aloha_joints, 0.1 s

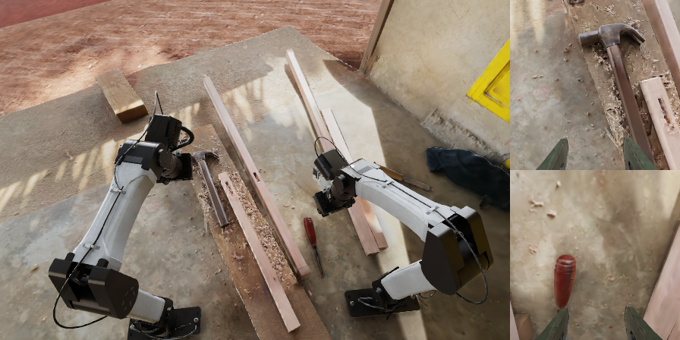R joints 23 86 62 -58 1 8, 265 -198 111, 14 4 -99, 26 -97 -1, 49. L joints -16 89 92 -67 -7 -14, 355 233 253, 45 1 -89, 1 -100 -1, 49. Camera -95 42 892, 56 -3 -83, -9 -100 -3
[-0.273, 1.558, 1.613, -1.177, -0.128, -0.250, 0.53, 0.402, 1.509, 1.089, -1.005, 0.013, 0.145, 0.54]

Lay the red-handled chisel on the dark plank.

[-0.273, 1.558, 1.613, -1.177, -0.128, -0.250, 0.54, 0.476, 1.512, 1.032, -0.971, 0.006, 0.316, 0.55]
